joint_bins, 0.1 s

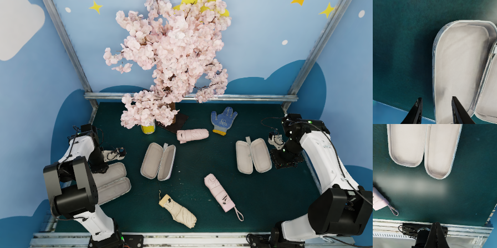R joints 0 85 79 -83 -1 -13, 248 -322 173, -1 0 -100, 15 -99 0, 0. L joints 20 98 66 -52 -3 85, 297 414 57, 7 6 -100, -90 -42 -9, 37. Camera -122 67 891, 63 -3 -78, -1 -100 3

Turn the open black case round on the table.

128 128 128 128 128 128 0 128 128 128 128 128 129 80
